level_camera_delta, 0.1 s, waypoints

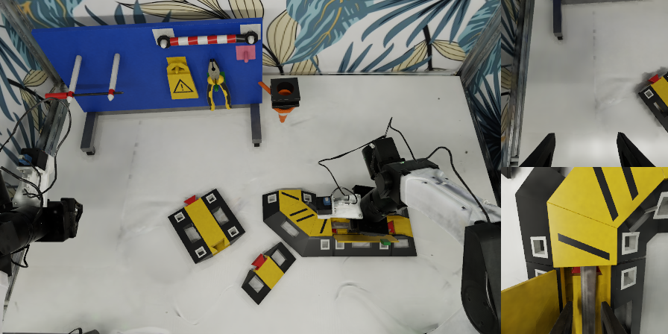R 207 824 300, -25 97 0, 3 0 100, 26. L -358 643 264, 1 82 57, 100 0 -1, 58. Camera 861, -2 88 48, 100 2 0

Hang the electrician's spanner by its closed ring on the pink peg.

R501504503501500501499 L501500499500500500501
